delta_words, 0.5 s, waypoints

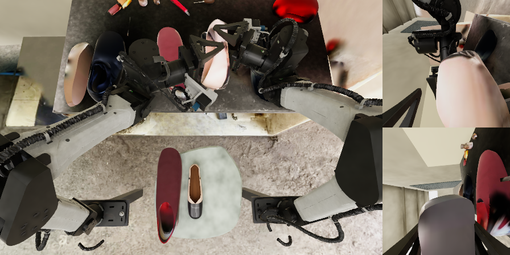R 72 418 349, -87 4 48, 1 100 -8, 76. L 64 398 272, 92 8 38, -7 100 -5, 94. Camera 638, 1 97 23, 100 -1 0

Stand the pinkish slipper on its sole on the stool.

R up 1 tipaway 0 close 29 L right 8 down 10 away 2 tipnear 2 tipleft 1 open 1
